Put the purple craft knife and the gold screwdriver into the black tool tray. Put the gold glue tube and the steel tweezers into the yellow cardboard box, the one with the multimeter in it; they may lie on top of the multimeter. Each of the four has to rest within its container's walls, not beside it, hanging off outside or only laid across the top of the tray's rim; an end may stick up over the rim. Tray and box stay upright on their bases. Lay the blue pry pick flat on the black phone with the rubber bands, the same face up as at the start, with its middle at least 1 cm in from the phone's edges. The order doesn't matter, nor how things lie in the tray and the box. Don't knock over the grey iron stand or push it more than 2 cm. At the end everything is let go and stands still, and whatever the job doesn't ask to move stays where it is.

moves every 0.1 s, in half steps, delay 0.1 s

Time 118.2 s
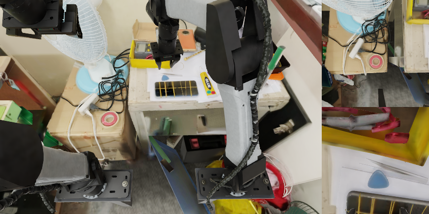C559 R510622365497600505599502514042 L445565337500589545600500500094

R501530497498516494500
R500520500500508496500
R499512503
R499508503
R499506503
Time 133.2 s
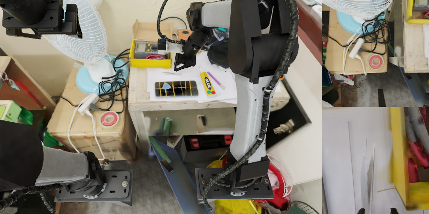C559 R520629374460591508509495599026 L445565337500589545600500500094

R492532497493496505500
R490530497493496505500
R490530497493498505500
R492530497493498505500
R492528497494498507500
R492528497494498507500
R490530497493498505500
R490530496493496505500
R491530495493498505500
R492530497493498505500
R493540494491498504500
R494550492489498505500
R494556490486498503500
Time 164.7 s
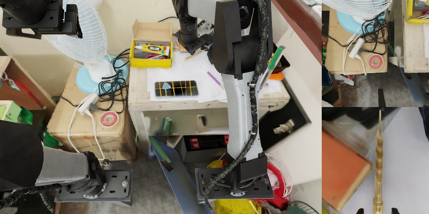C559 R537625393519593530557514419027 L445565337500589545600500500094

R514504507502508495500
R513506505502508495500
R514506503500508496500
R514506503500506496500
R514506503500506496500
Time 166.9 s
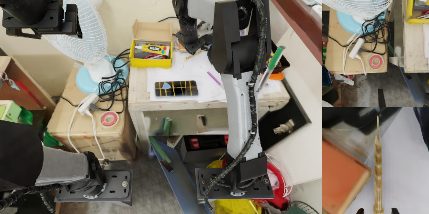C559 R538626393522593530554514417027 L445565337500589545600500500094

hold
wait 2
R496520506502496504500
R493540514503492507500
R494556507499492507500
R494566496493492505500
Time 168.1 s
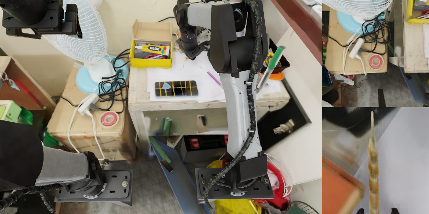C559 R539635394522593529554513417027 L445565337500589545600500500094

R488512496498494505479
R488512496499494507490
R488512492496494506500
R488514492496494506500
R488512492496494506500
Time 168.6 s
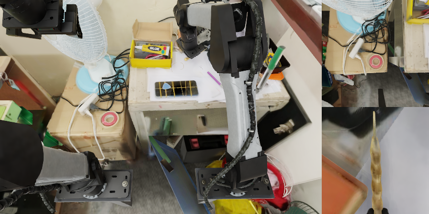C559 R539635395522593530554514417009 L445565337500589545600500500094

R494452490502496504492
R497390488510500503492
R494370479510500503492
R489354479512500504492
R488396486510498503492
R490450487
R490502487496498500492
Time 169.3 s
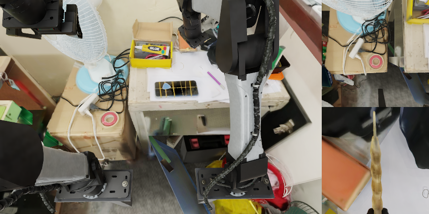C559 R540619393522592533553517417009 L445565337500589545600500500094

R490524487493498499492
R489524489495498498492
R489522489
R490518491
R488512492
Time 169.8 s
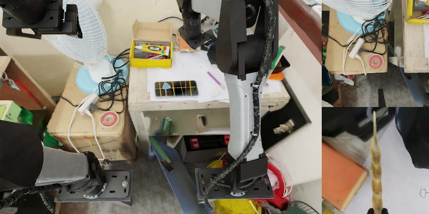C559 R540621392522592531553515417009 L445565337500589545600500500094

R488512492
R488512492498496501504
R488512492
R487510495498496501490
R488506496
R486506497
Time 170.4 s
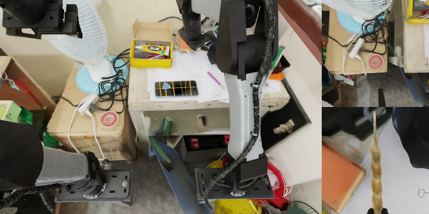C559 R540621392523593530553514416009 L445565337500589545600500500094

R486506497
R486504497500496500504
R486504497
R488506496498496501490
R486506497
R486504497500496500504
R486504497
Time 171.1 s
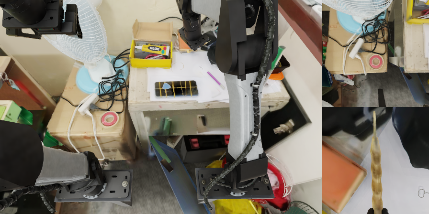C559 R540622392523593530553514416009 L445565337500589545600500500094

R486504497500496500490
R486504497
R494480500498494494504
R502458506497492486500
R536422494498480473490
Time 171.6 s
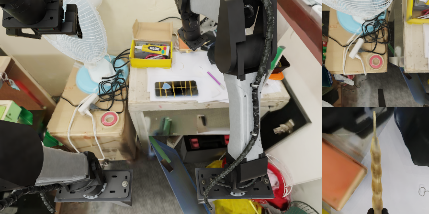C559 R539620392524592530554513417009 L445565337500589545600500500094

R572398475495470461492
R605412450486456456492
R626414444484448457492
R642432451482444471492
R638450467480438482492
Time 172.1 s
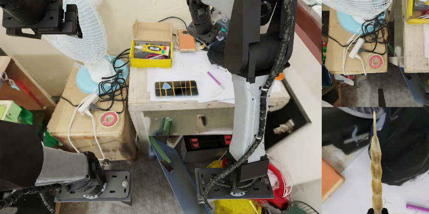C559 R556609385536589528572493431009 L445565337500589545600500500094

R629482484473436492492
R618510488464432497492
R610512494462430496504
R607508497462428496500
R608506499463426485490
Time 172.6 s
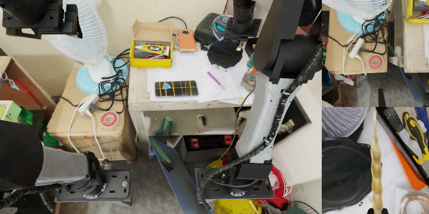C559 R585609382534592521588476460009 L445565337500589545600500500094

R612504493467426477492
R602494495477430470504
R597484505490434465500
R578508511496444469490
R562518514502454473492
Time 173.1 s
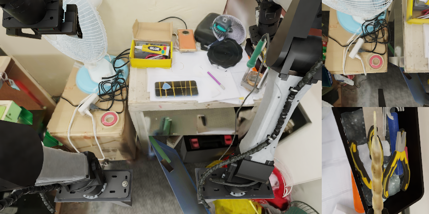C559 R606614379540590517591459499009 L445565337500589545600500500094

R541520522508468482504
R528522527511478489500
R517504530513486495490
R508500525510490498492
R502500516507492501504
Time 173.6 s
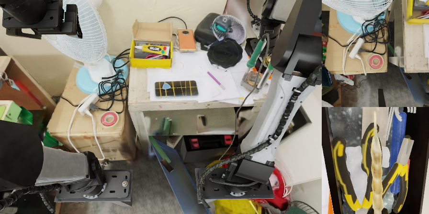C559 R610621381544587523588453511009 L445565337500589545600500500094

R502502510505494502500
R500504506503496503490
R500504504503496503492
R499504503502496504504
R499506503502496504500
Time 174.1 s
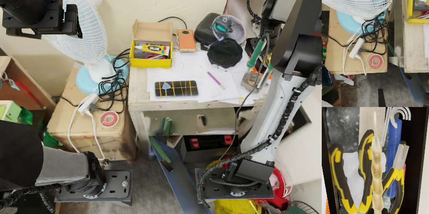C559 R611621382544586524587452511009 L445565337500589545600500500094

R499504503502496504490
R499504503502496504492
R499504503502496504504
R499504503
R499504503502496504490
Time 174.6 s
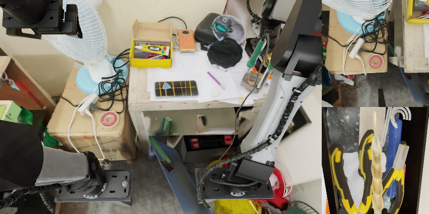C559 R611621382544586524587452512009 L445565337500589545600500500094

R499504503
R499504503503498503504
hold
R499500503503500501490
R500494504
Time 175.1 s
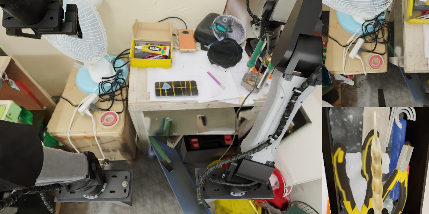C559 R610622382543587525588454513009 L445565337500589545600500500094

R502494504503500501504
R501494502
R501494502503500501514
R501494502502500499511
R501494502502500499506
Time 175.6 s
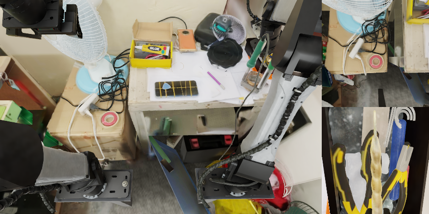C559 R611622382543587525588453512020 L445565337500589545600500500094

R501494502
R499496503
R499494503
R482472503501500502500
R466448505499500503500
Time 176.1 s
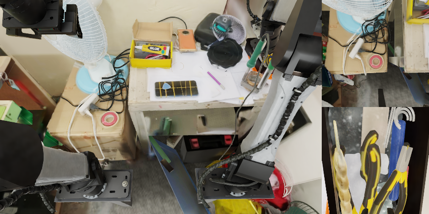C559 R611622382543587525588453513019 L445565337500589545600500500094

R430444503487494510500
R397448501476490516500
R368476483466484523500
R355512458458480528500
R355518430464476532505
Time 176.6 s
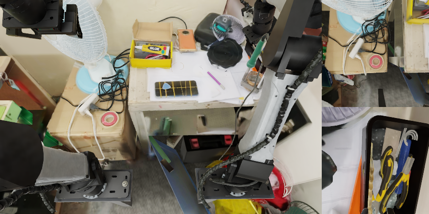C559 R594613385534592520589461525019 L445565337500589545600500500094

R359496424476474536505
R364482417484474539500
R369460418491476541500
R383466425494480537500
R394486427492482533500
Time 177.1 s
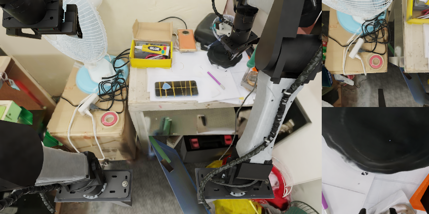C559 R570616371511599511589485543023 L445565337500589545600500500094

R421526439489486526500
R443550456491490521500
R466552479495494513500
R476546495499496509500
R480526504502498506500
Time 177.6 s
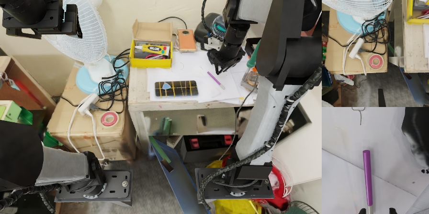C559 R561625362500600504588498548023 L445565337500589545600500500094

R483518501
R484508498
R483502496
R484502493495498504500
R485502491495498504500
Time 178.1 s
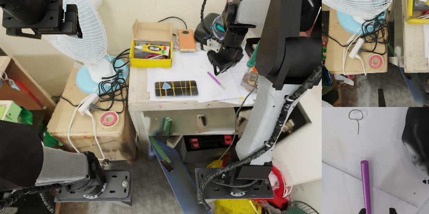C559 R561627364500600506588498548023 L445565337500589545600500500094

R485502491495498504500
R485500491495498504500
R485500491495498504500
R485500491495498504500
R485500491495498504500
R485500491495498504500
R487500490
R491500493
R495500493
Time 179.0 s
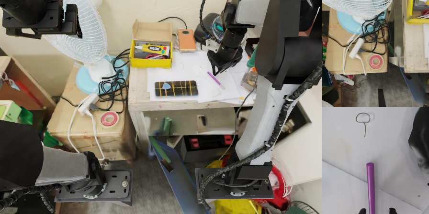C559 R559628363498600505587499549023 L445565337500589545600500500094

R498500496
hold
hold
hold
hold
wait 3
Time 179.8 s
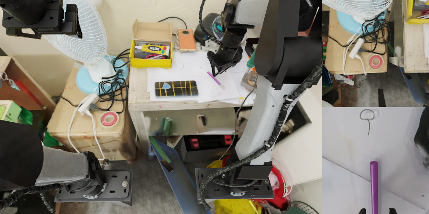C559 R559628363498600503587500549023 L445565337500589545600500500094

hold
hold
hold
hold
hold
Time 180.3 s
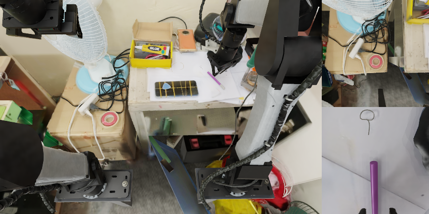C559 R559628363498600504587500549023 L445565337500589545600500500094

hold
R499516509506500500500
R499532520513498499500
R497542510508498499500
R498548494502500499500
R500548489496500500500
R501552487491500499500
R503540490491500499500
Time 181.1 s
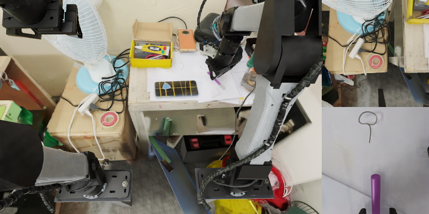C559 R559635363498600504587500549023 L445565337500589545600500500094

R503528490
R502518495497500499476
R503506497502500499476
R503508497502500499492
R502508495502500499493
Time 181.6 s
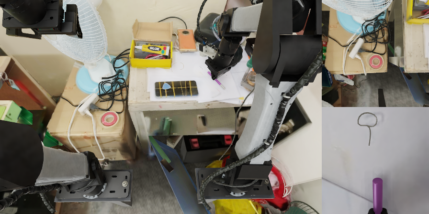C559 R558634363497600505587500549007 L445565337500589545600500500094

R502508495502500499493
R502508495502500499493
R503456490
R504402488506502498493
R504380488
R504366494508502499493
R503414492
R504468483496500500493
R504508479491500499493
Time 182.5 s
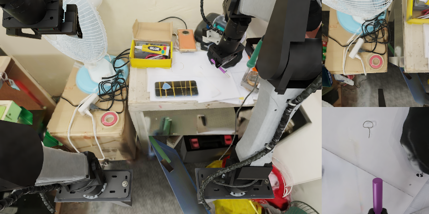C559 R558619364497600508587498549007 L445565337500589545600500500094

R503522486491500499493
R504522490493502499493
R505518491493502499493
R504512494
R504506494
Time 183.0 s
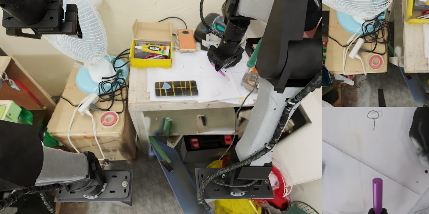C559 R558621362497600504587500549007 L445565337500589545600500500094

R505504496
R505504496
R505504496
R505504496
R505504496
R505504496
R505504496
R505504496
R503502497
R503502497
R503502497
R503502497
R503502497
R504500498
R504500498
hold
R518492517501504493493
R532484536504510488493
R558476563508520477493
R580470580512528471493
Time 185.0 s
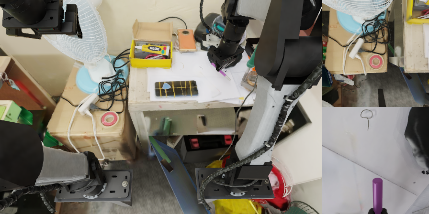C559 R561621366502600504588497547007 L445565337500589545600500500094

R605470576511534463493
R619474568509538459493
R630476553507536458493
R636472546507534458493
R640466540509530459493
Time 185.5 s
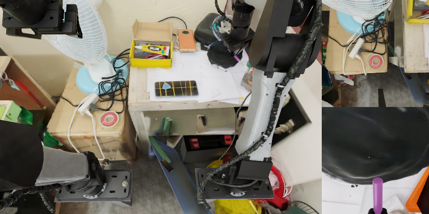C559 R582618381524597507593474527008 L445565337500589545600500500094

R641462539511526463493
R632474532510518468493
R623486532512512471493
R595512521509506479493
R573528526508500484493
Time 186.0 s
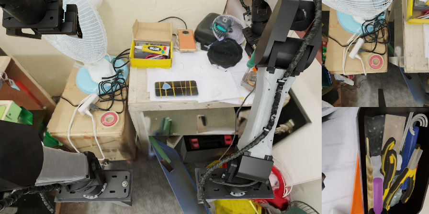C559 R605617386541591507590458512008 L445565337500589545600500500094

R547532526508496488493
R531536522507496491493
R517522521506496493493
R511508521507496495493
R510496520507496495493
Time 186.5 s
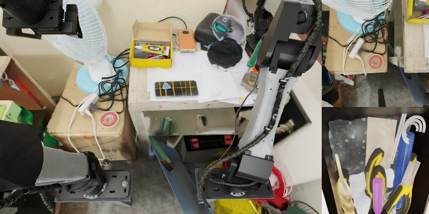C559 R610624387543590509589456512008 L445565337500589545600500500094

R511492515507496495493
R510492513505498496493
R509494511505498496493
R508494510505498496493
R508492510505498496493
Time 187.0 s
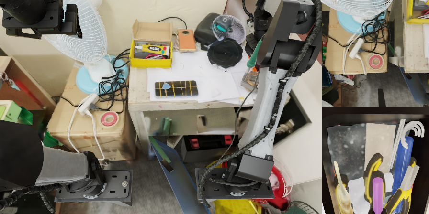C559 R610624388544589510589455512008 L445565337500589545600500500094

R508494510
R508492510
R508490510
R508490510
R507492508
R507490508
R507492508
R508490510
R508490510
R508490510505498496514
R508490510503498497511
R508490510503498497509
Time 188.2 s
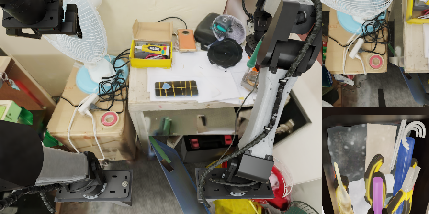C559 R610624388544589510589455512018 L445565337500589545600500500094

R508490510
R508488510
R508490510
R497452503508498494500
R486414497512498493500
R471394486511498491500
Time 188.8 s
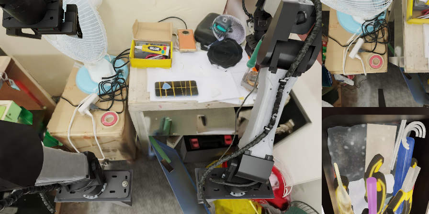C559 R610624388543590509589456512018 L445565337500589545600500500094

R457374479513500488500
R453378480513500490515
R457396479510502494515
R474430478506502498520
R487452479500504500512
